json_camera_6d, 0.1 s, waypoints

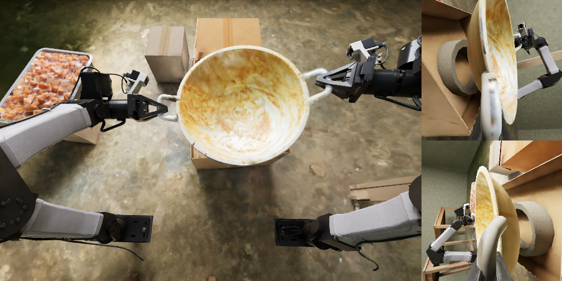R 295 -160 434, -85 -23 47, 41 27 87, 11. L -146 -98 503, 99 -5 16, 16 -5 -99, 12. Camera 762, -1 -34 -94
{"right": {"position": [0.295, -0.160, 0.434], "rotation": [0.322, -0.937, 0.133, 0.410, 0.265, 0.873], "gripper": 0.011}, "left": {"position": [-0.146, -0.098, 0.503], "rotation": [-0.055, -0.998, 0.037, 0.162, -0.046, -0.986], "gripper": 0.012}}

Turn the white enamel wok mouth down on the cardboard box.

{"right": {"position": [0.295, -0.161, 0.417], "rotation": [0.279, -0.960, -0.007, 0.439, 0.121, 0.890], "gripper": 0.001}, "left": {"position": [-0.146, -0.103, 0.480], "rotation": [-0.039, -0.994, -0.106, 0.144, 0.099, -0.985], "gripper": 0.000}}
